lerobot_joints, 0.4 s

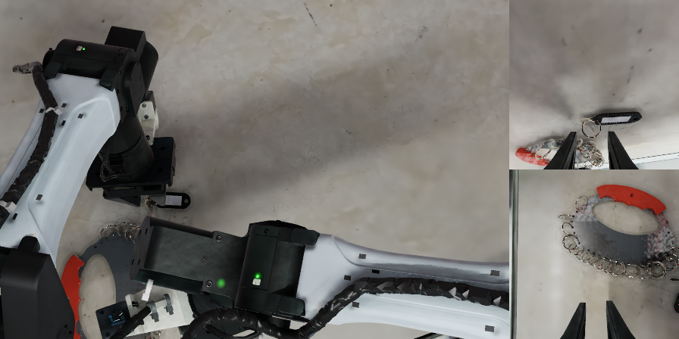R joints 59 106 74 -34 -13 -28, 182 86 86, 0 46 -89, 100 0 0, 20. L joints -28 138 113 -82 8 -11, 332 95 28, -33 2 -94, -28 -96 8, 30. Camera 142 7 773, 23 -7 -97, -32 -95 -1
{"right_j1.pos": 59.4, "right_j2.pos": 106.0, "right_j3.pos": 73.8, "right_j4.pos": -33.7, "right_j5.pos": -13.3, "right_j6.pos": -27.5, "right_grip.pos": 22, "left_j1.pos": -28.5, "left_j2.pos": 137.6, "left_j3.pos": 112.6, "left_j4.pos": -82.0, "left_j5.pos": 8.1, "left_j6.pos": -10.5, "left_grip.pos": 33}

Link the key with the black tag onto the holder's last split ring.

{"right_j1.pos": 59.4, "right_j2.pos": 106.0, "right_j3.pos": 73.8, "right_j4.pos": -33.7, "right_j5.pos": -13.3, "right_j6.pos": -27.5, "right_grip.pos": 22, "left_j1.pos": -28.3, "left_j2.pos": 138.6, "left_j3.pos": 111.9, "left_j4.pos": -80.4, "left_j5.pos": 8.0, "left_j6.pos": -10.4, "left_grip.pos": 33}
